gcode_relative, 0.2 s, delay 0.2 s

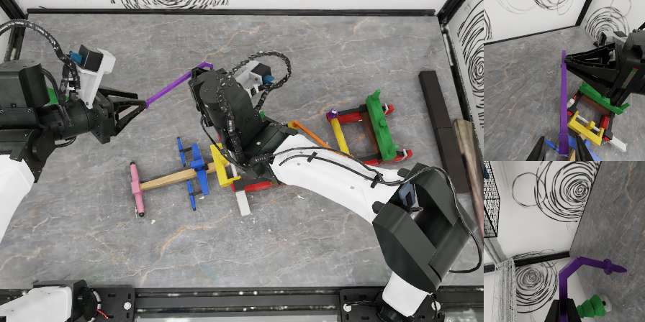R 414 73 216, 85 42 -33, -28 -17 -94, 6. L 346 181 233, 50 -76 -41, -70 -64 33, 24. Camera -7 5 853, 36 -2 -93, -1 -100 2

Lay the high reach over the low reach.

T1 G91 G1 X0.0 Y0.0 Z0.0 A-0.2 B0.1 C0.0 S0.0
T2 G91 G1 X0.0 Y0.0 Z0.0 A0.0 B0.0 C0.0 S25.2
